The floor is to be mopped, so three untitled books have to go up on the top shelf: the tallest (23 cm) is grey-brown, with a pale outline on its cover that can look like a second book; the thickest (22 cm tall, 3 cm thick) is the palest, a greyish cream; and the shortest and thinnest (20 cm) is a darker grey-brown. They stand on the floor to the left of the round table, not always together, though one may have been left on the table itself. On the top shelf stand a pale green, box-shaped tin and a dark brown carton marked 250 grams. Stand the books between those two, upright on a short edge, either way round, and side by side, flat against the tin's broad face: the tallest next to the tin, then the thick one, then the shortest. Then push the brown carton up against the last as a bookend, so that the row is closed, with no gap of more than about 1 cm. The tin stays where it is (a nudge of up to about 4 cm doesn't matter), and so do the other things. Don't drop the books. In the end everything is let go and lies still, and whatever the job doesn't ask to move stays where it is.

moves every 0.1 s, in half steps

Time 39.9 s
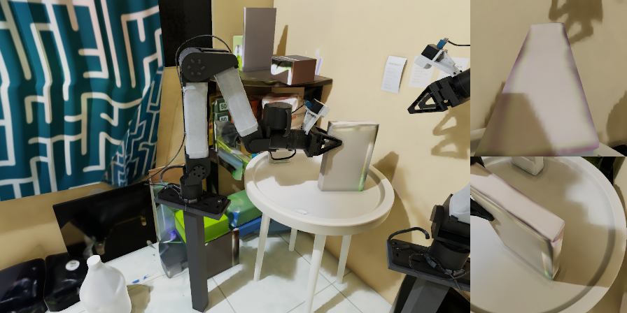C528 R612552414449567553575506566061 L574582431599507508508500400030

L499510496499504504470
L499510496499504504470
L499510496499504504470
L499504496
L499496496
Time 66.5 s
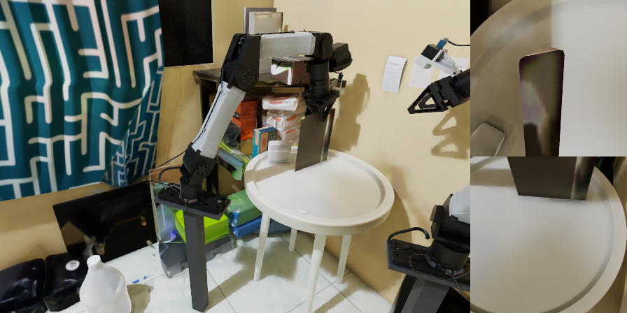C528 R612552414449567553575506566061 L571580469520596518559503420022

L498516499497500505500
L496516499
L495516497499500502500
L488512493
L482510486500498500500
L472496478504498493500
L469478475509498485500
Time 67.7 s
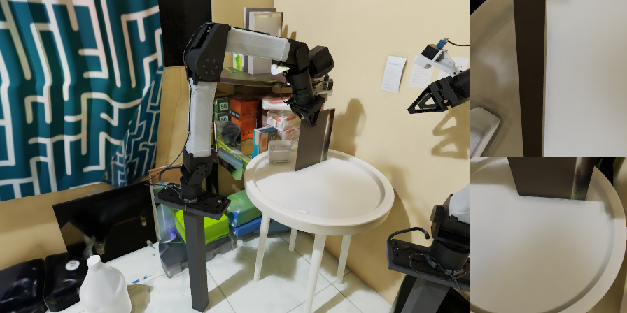C528 R612552414449567553575506566061 L560581461536589527558502419022

L511472510540494445500
L513468511539494443500
L514466513541494442500
L516466515539494443500
L516464515539494443500
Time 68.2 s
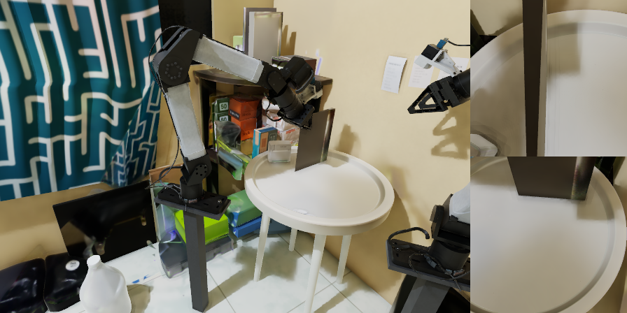C528 R612552414449567553575506566061 L557583459557570543559501419022

L518460516538496445500
L518458516538496445500
L518456516536496448500
L516458515537496450500
L516456515535496450500
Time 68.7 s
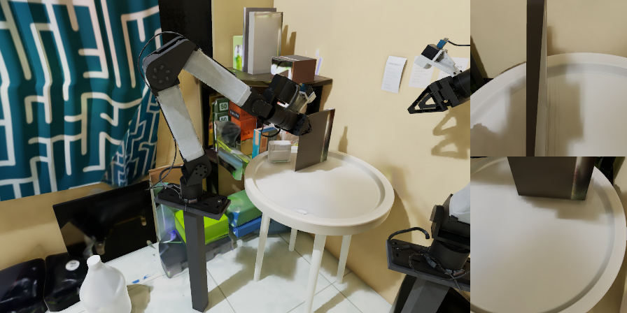C528 R612552414449567553575506566061 L558584459571547553560500420022

L514454515533496452500
L514458515532496453500
L512466514531498457500
L507474511528498462500
L504472509526498465500
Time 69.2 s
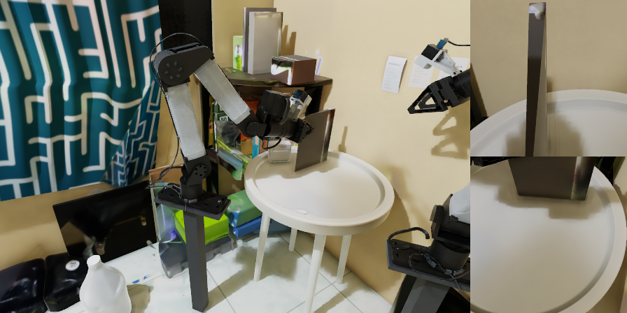C528 R612552414449567553575506566061 L560584460578525557559500419022

L502474508523496468500
L500480506520496472500
L497486505515496478500
L495488503514496482500
L495494503509498487500
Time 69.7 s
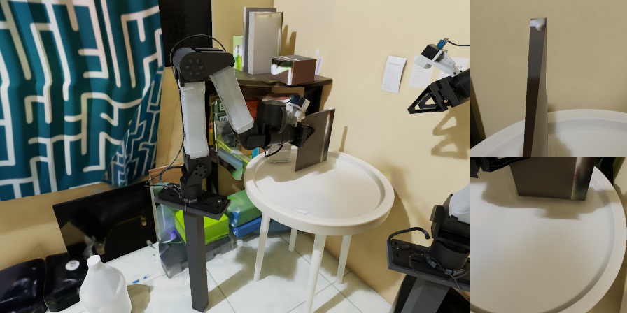C528 R612552414449567553575506566061 L561585461580512559560500420022

L492500502506498492500
L492500500505498495500
L490500500505498497500
L490502500
L490504500
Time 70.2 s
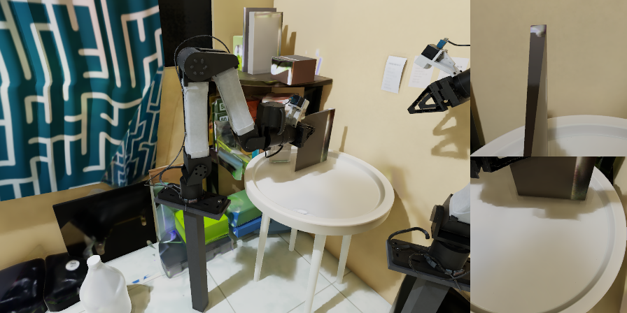C528 R612552414449567553575506566061 L561585461580509559560500420022

L492504500
L490506500
L492504502
L494500501
L499498502
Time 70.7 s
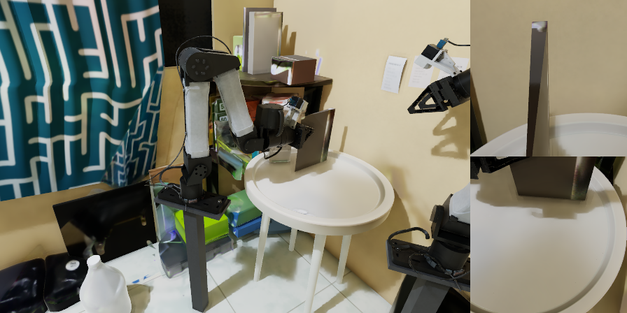C528 R612552414449567553575506566061 L560585461580508560560501420022

hold
hold
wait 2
L497502503
L494502508
L495502505498500500478
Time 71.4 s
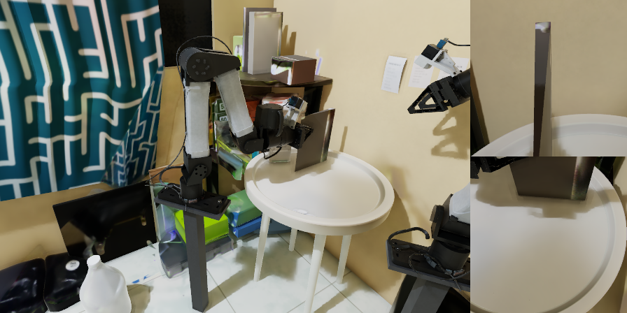C528 R612552414449567553575506566061 L560585462579508561561501421015

L497500505500500500478
L500498500500500500492
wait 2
L500498500500502500495
L500500500499502502495
L498502500498500507495
L498490500496500507495
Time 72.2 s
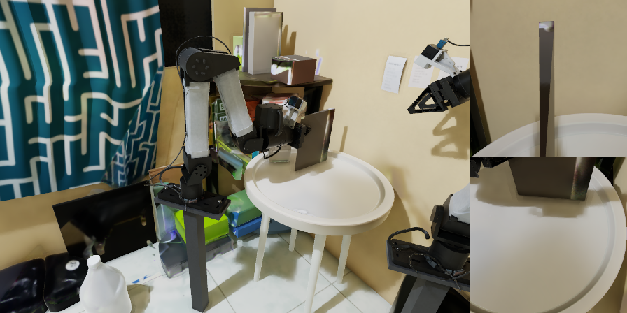C528 R612552414449567553575506566061 L559585462579509561561501421005

L498478500496500509495
L500458502497500505495
L505442503
L507432504502500493495
L510424506505500486495
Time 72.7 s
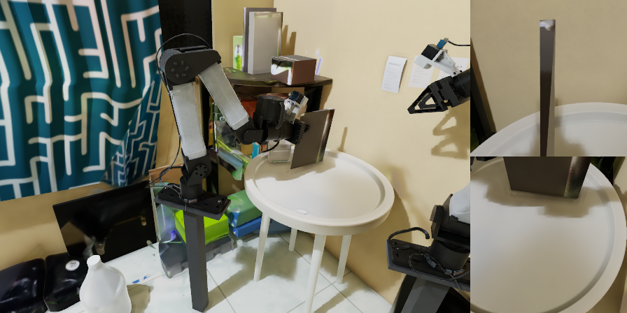C528 R612552414449567553575506566061 L558583461578517560561503421005

L510426506506500482495
L510428506507500480495
L510430506507500480495
L512430505509500477495
L512430505509500477495
L510430506509500477495
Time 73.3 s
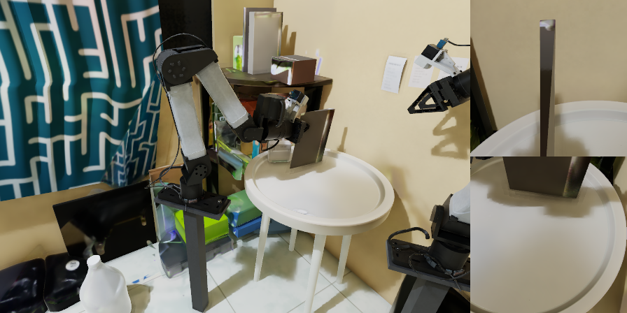C528 R612552414449567553575506566061 L558583461578518560561504421005

L510432506507500478495
L509434504507500480495
L509448502506500482495
L504468499505500486495
L502486500502500493495
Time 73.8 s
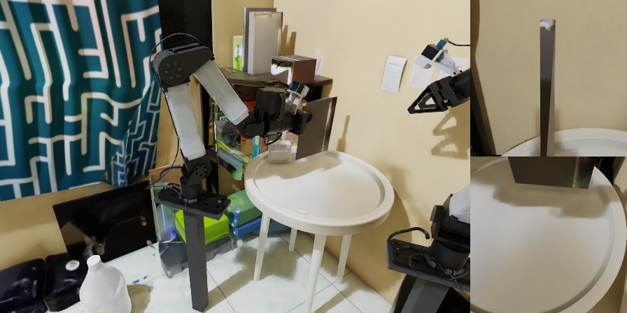C528 R612552414449567553575506566061 L559575462579509561561501421005

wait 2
L500504498
L500506498
L500506500
L498506500
L498506500
L500508500
L500506500
L500506500
L500506500
L500506500
L500506500
L500506500
L497500497
L493496496499504502495
L485478489499506502495
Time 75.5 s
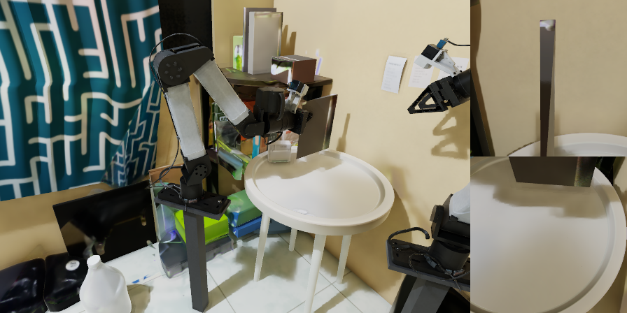C528 R612552414449567553575506566061 L559574462579509561561501421005

L475462484499510502495
L465438474499516502495
L459428469499520504495
L458424463496524509495
L459422459495526512495
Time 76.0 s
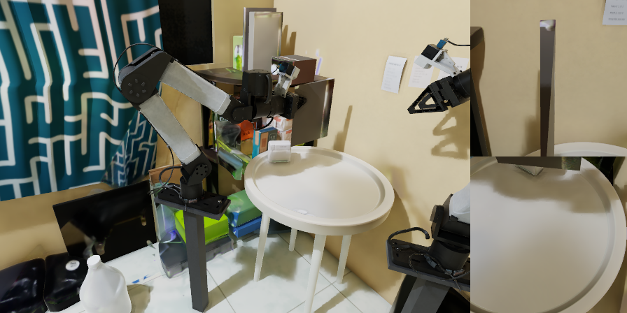C528 R612552414449567553575506566061 L551558458584505555555499416005

L456420455495528514495
L451420452496530516495
L441416455496528517495
L431408455496528517495
L419400465496520516495
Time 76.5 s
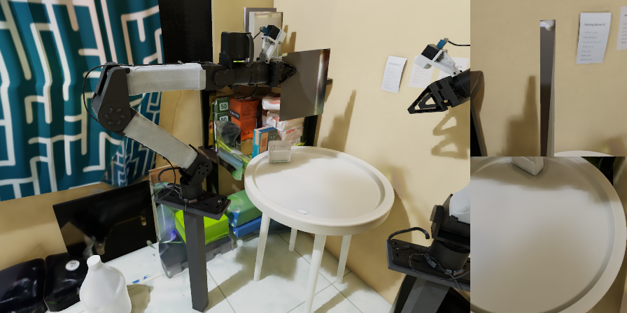C528 R612552414449567553575506566061 L539534454589505545545500411005

L409396473497514511495
L404404487498504509495
L405416499498498507495
L412430512497492505495
L420438518496488501495
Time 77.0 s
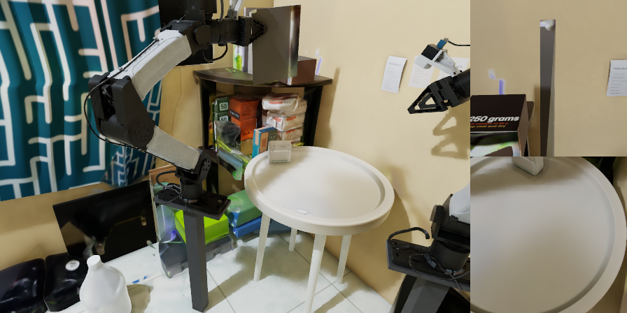C528 R612552414449567553575506566061 L517509459583499556556504417005

L421436530499480496495
L419438547498474492495
L414434567497466488495
L408426579500462485495
L434438601500474490495
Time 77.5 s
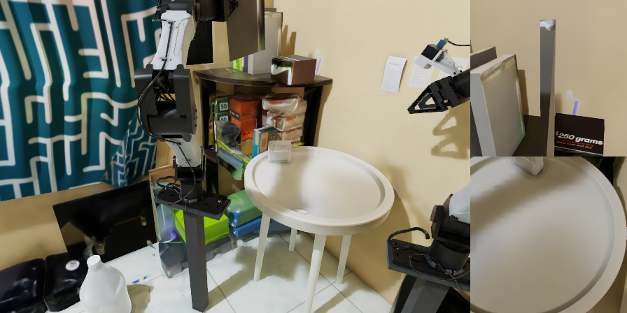C528 R612552414449567553575506566061 L497495473564493577577503436005

L456454622500486494495
L509500634492512502495
L544542635486530510495
L576564621485538514495
L594566602487544516495
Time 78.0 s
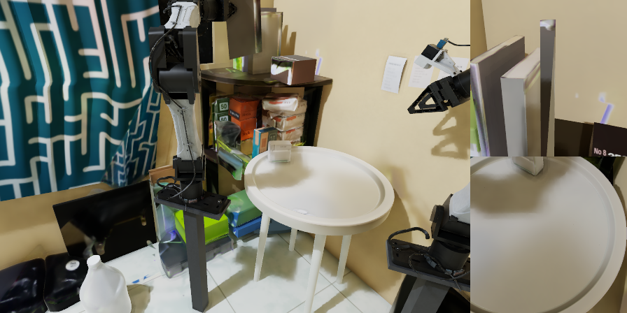C528 R612552414449567553575506566061 L500502504570503572572496430005

L595540575497538513495
L588520565505532511495
L580510554508522508495
L572506550508516506495
L554504536507508504495
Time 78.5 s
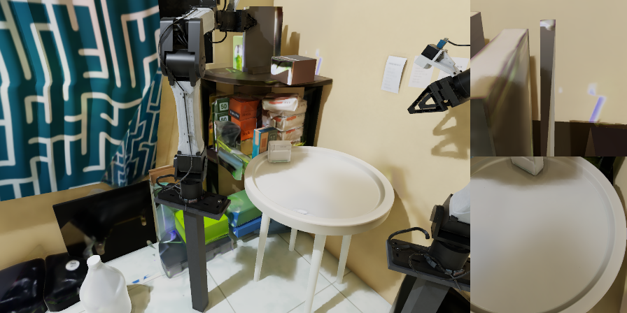C528 R612552414449567553575506566061 L517510520581509558559497419005

L536500528507504502495
L516492513507500502495
L505484503506500500495
L503482497
L503482495
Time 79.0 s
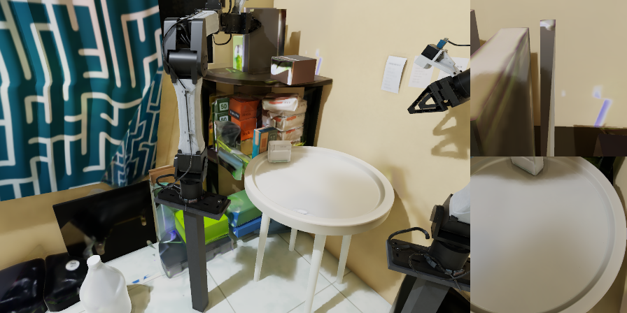C528 R612552414449567553575506566061 L520511523581509558558498419005

L502484493
L502486493
L503490495
L503498495
L503504497
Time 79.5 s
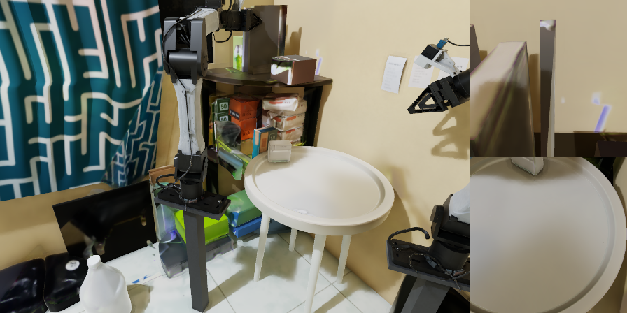C528 R612552414449567553575506566061 L520509523581507558558500419005

L502506500
L502506500
L500506500
L500506500
L500504500
hold
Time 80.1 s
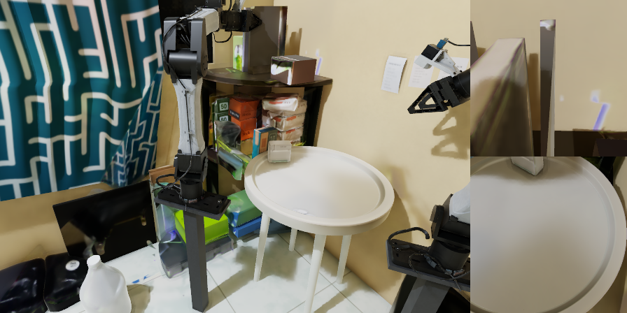C528 R612552414449567553575506566061 L520509522581508558558500419005

hold
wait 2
L499502502502498500495
L497504505504494499495
L497518505504492499495
L496530507504490499495
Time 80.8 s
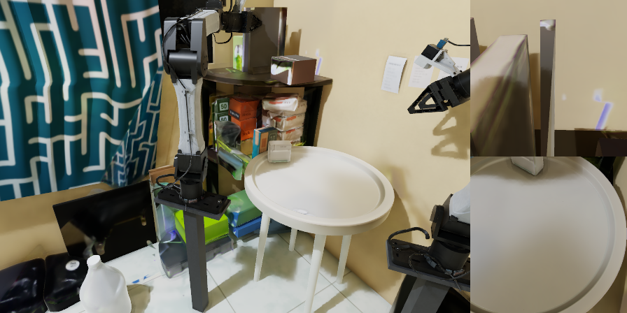C528 R612552414449567553575506566061 L521512523580509559559499419005

L496532501502492500495
L494516493504494499495
L495494487510496498495
L494492485512498497495
L495496487510498498495
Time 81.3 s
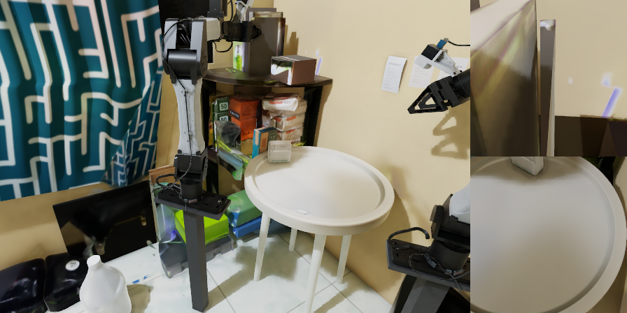C528 R612552414449567553575506566061 L520518525579510560561498421005

L495500487506498499495
R494500510500498500500 L495498489
R490498517502496501500 L495498489
R478496543503494503500 L495498489504498499517
R467494566505492505500 L495498489504498499517
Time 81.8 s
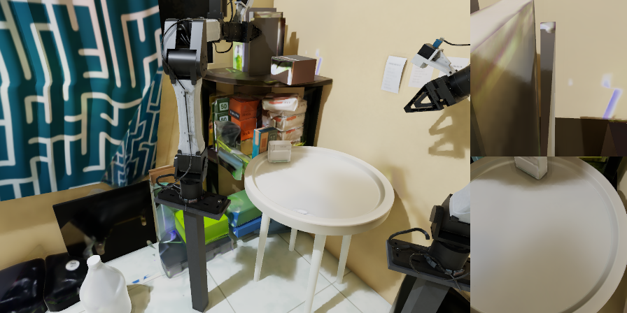C528 R609552416446566551572506569061 L520517524579507561561501421014

R449490601508492506500 L487500483502496500517
R443486626512494507500 L479522483492494500500
R434480648518500508500 L464540480484490502508
R431472660523506511500 L456548480482488500506
R426466667528514512500 L443550477480486501509
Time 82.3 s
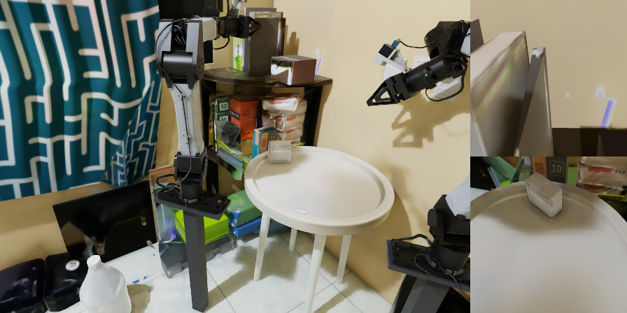C528 R593555438437562546565509576061 L516512518578502563563506422031

R423462670532518515500 L442548475480486501506
R421458670535524516500 L434554473480492501508
R419456671538530519500 L425566473478496501505
R418452667540534521500 L404580464475504500508
R419448664541540523500 L394584454475512500505
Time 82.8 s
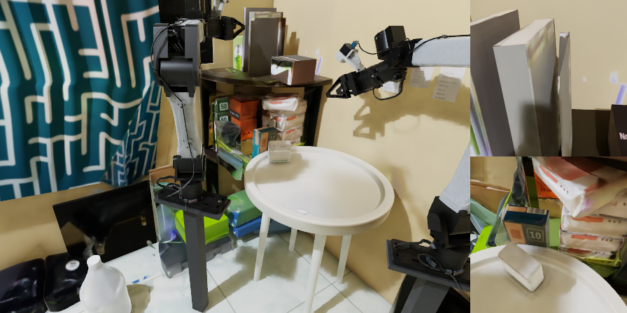C528 R574557465437552558571506571061 L499513511572502569569506428043

R431446645541540523500 L401580451477516500507
R444442630538540521500 L419570448479520499500
R465442597533534518500 L454564456479522497500
R480442575531528515500 L473562466478520495500
R494446549524520513500 L490558478476516494500
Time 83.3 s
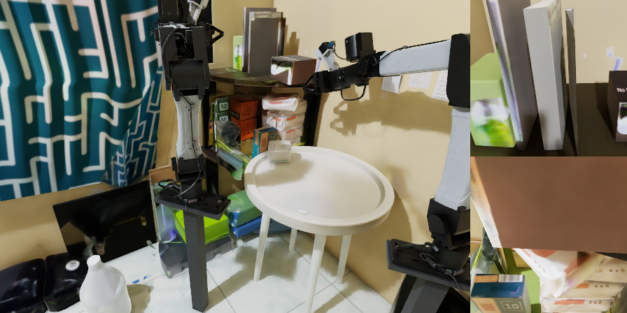C528 R563556482444539573580504559061 L484517504576503565565509424049

R500454533519514510500 L497552486475510492500
R500460525516510506500 L499548494475506492500
R499466521514508505500 L499548496475504492500
R499470519514506505500 L498548499475502492500
R496472517511506503500 L496546499475502492500
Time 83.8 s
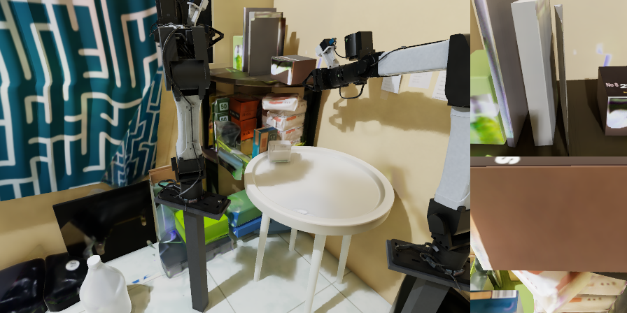C528 R564553484446535576582504557061 L484519503578504562562507422049

R495476514511504503500 L496542501478500493500
R496484509507502502500 L496530501484500494500
R499494504 L498520500489500497500
L498510500493500498500
L500502502
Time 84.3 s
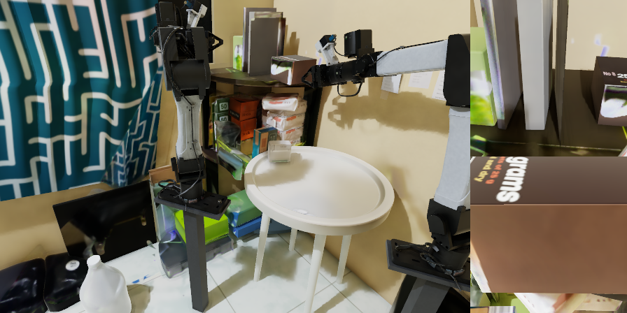C528 R563551485446531579583503556061 L484524503578508562562498422049

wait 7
L499496502
L499496502
L498496500
L500494500
L500496500
hold
hold
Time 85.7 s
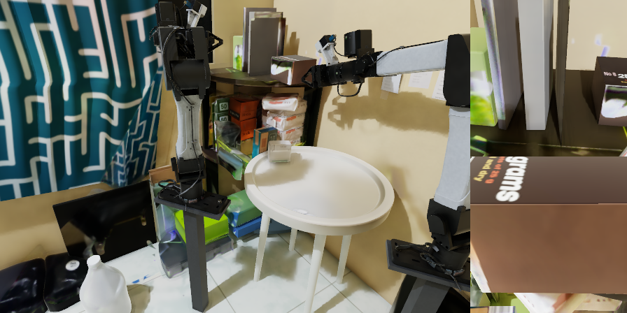C528 R563551485446531579583503556061 L484524503578508562562499422049

hold
hold
R496502507
R490502517
R481504532
R475508539
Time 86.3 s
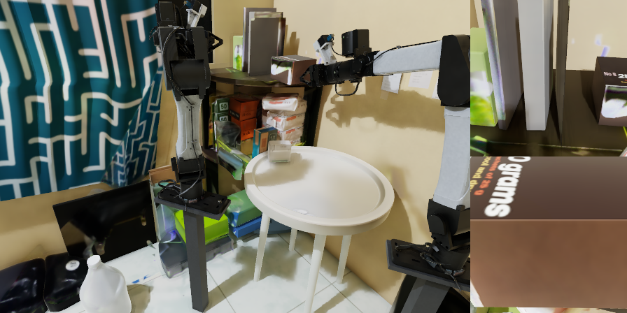C528 R562551489446531579583502556061 L484523503578507562562499422049

R468510537500502498500
R463510534498504499500
R460508529498508500500
R462506528498510500500
R462508530498510500500
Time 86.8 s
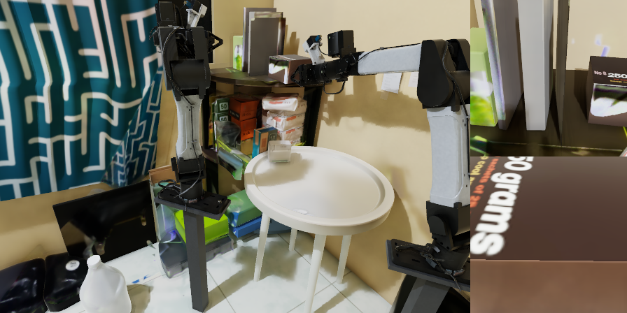C528 R555552497450531581585502552061 L484523503578507562562499422049

R460508531498510500500
R461510532498510500500
R460512531498510500500
R464514530498508500500
R470516528498506500500
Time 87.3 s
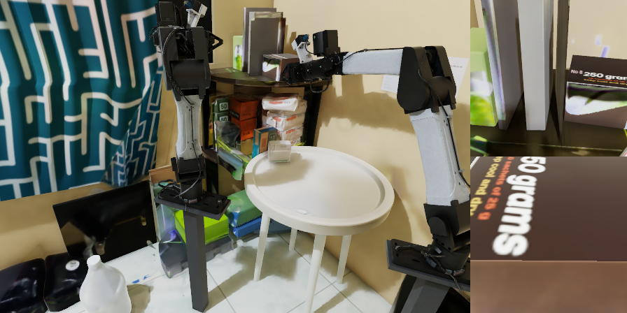C528 R548552503454531583588501548061 L484523503578507562562499422049

R474516527
R476516527
R474518527
R472520528
R474522527
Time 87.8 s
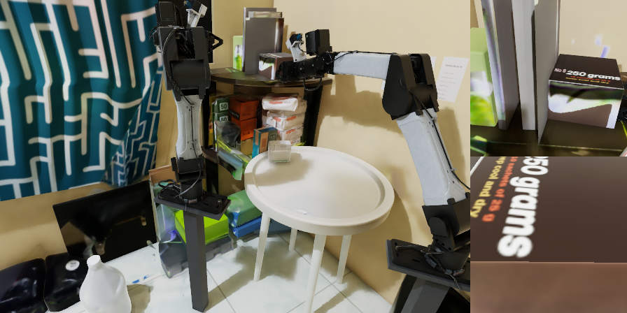C528 R545551509455530584588502547061 L484523503578507562562499422049

R474522527
R473524525
R473524523
R474526521
R476526518
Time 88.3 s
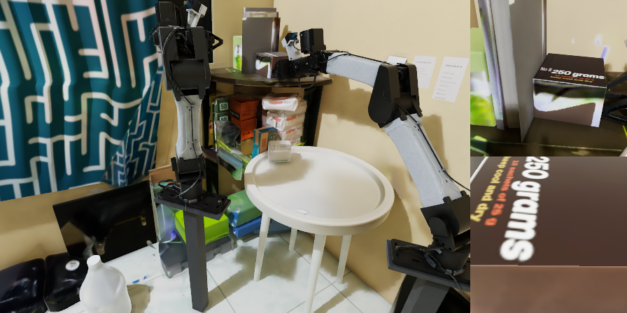C528 R542551514455530584589502546061 L484523503578507562562499422049

R477528514
R480528511
R481530507
R483528504
R483530504
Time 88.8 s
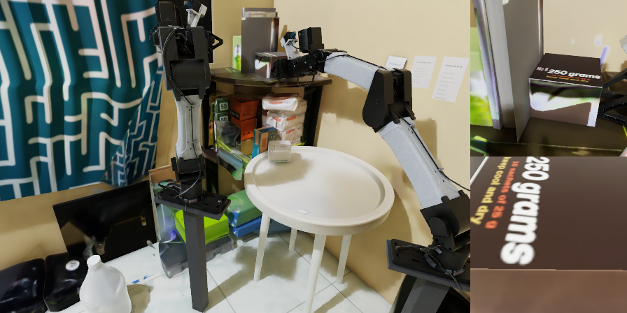C528 R541551515456531584589502546061 L484523503578507562562499422049

R483530504
R484528502
R486526501
R488524493
R492520485
R500512469
R500500500
R500500500500500500500
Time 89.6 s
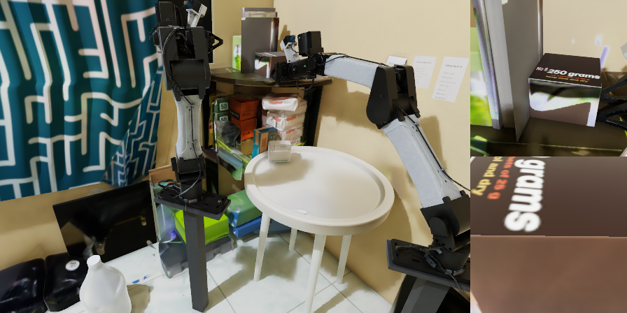C528 R541553515456530584589501546061 L484523503578508562562499422049

R497500505
R500510498
R500510498
R500504494
R503498489
R506490482
R510484475
